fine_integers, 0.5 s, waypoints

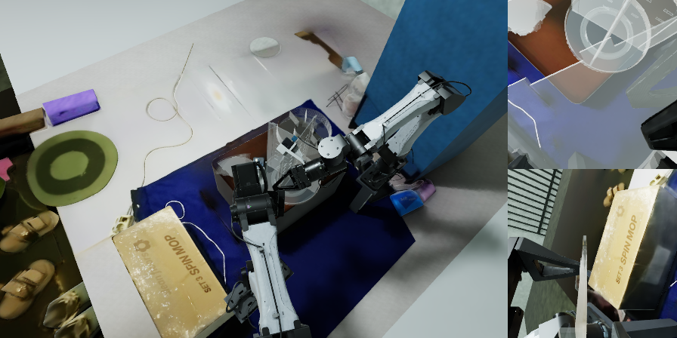R 143 118 296, 40 83 -38, 26 -50 -82, 31. L 144 172 284, 25 -48 -84, -74 -66 15, 84. Camera -99 420 1023, 39 -34 -86, -66 -75 0
14333,11762,29643,-20121,-249,-5932,3093,14362,17195,28392,25016,-10591,6180,8422

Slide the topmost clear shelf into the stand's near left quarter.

14314,11694,29684,-20071,-267,-5943,0,14580,17226,28460,25017,-10463,6429,7958
